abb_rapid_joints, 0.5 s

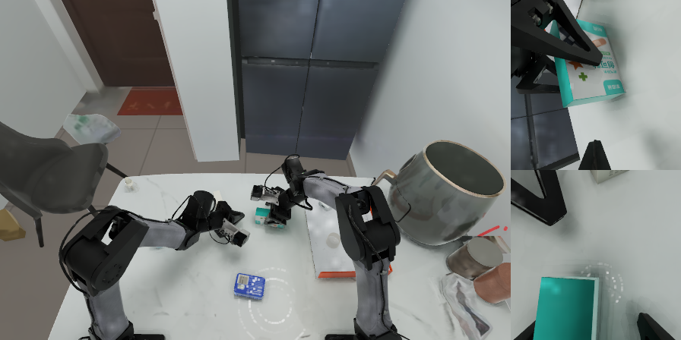R joints 20 122 85 -36 -30 -59, 396 -69 42, 5 57 -82, 99 -11 -1, 73. L joints -30 109 47 30 23 93, 373 22 62, 47 -73 -51, -42 32 -85, 0. Camera -85 -34 846, 64 1 -77, 0 -100 -1
T_ROB_R: MoveAbsJ [20.4,122.1,85.2,-36.3,-30.4,-59.4], vmax, fine, tool0;
T_ROB_R: g_MoveTo 73.4;
T_ROB_L: MoveAbsJ [-30.0,109.4,47.5,29.8,23.2,93.2], vmax, fine, tool0;
T_ROB_L: g_MoveTo 0.0;

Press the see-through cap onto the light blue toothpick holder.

T_ROB_R: MoveAbsJ [14.0,107.6,83.1,-36.1,-30.1,-53.8], vmax, fine, tool0;
T_ROB_R: g_MoveTo 84.4;
T_ROB_L: MoveAbsJ [-31.2,105.0,47.8,22.4,21.2,88.9], vmax, fine, tool0;
